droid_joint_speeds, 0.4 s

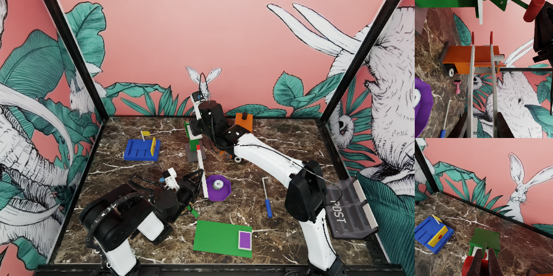R joints 42 124 114 -14 16 5, 493 96 270, 83 39 -40, 44 -90 3, 9. L joints -38 98 14 85 -5 -89, 306 77 156, 83 -56 0, 0 0 100, 31. Camera -129 65 887, 64 -1 -77, 0 -100 2

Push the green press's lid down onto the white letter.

[-0.09, -0.54, -0.89, 0.36, -0.07, -0.02, 0.91, 0.07, 0.16, 0.23, -0.12, -0.01, 0.01, 0.68]
